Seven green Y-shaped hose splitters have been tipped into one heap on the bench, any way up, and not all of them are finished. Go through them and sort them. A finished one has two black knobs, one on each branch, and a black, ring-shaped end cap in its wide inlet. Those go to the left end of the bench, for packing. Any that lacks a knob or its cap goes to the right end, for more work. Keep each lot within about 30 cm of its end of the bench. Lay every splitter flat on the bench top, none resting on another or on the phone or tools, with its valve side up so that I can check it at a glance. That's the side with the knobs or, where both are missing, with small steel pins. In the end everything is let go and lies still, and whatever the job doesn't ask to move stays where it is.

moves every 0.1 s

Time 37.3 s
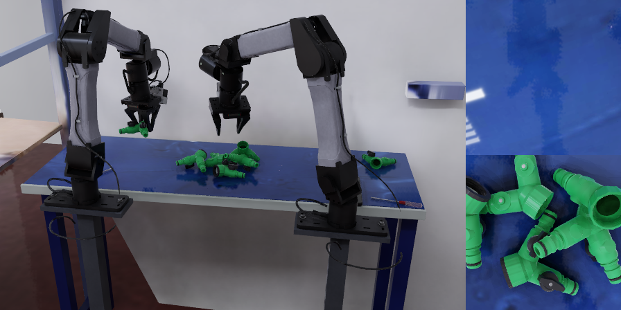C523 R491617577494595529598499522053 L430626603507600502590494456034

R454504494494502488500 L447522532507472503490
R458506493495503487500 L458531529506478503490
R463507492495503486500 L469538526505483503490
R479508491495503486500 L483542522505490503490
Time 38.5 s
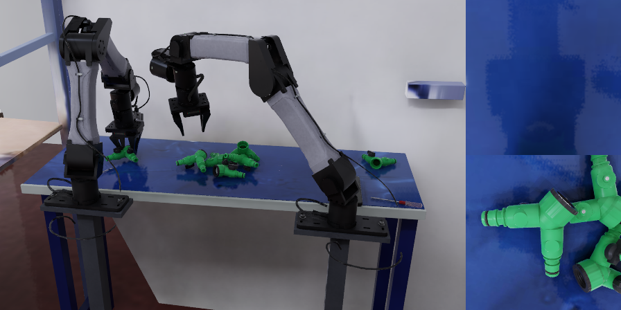C523 R470617576506597525597489521053 L417647607505600506598496479034

R504506498499500496500 L494502513503498503490
R502503499 L494501513503498503490
L495500512503498502490
L496497511504499502490
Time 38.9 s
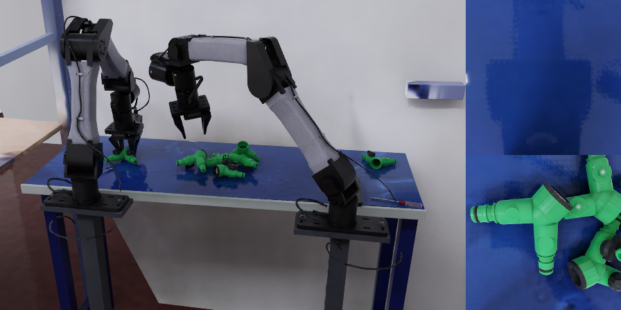C523 R471619576509597524597486521053 L416648608503600506598498481034

L498495510504499501490
L500496508
L501497505
L501498502
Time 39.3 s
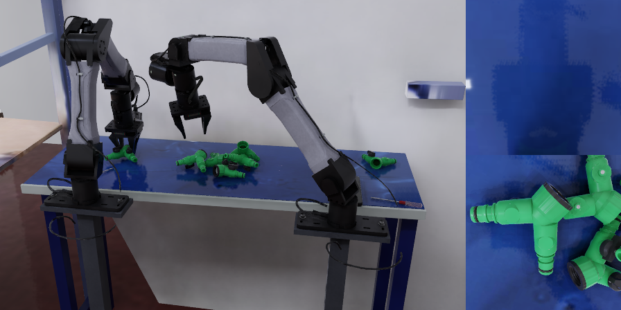C523 R471618576509597524597486521053 L416647611502600509598499481034

hold
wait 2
R501505501 L501499499500501500522
R502511502499500500500 L500499499500501500522
R503525505498500500500 L500500499500501500520
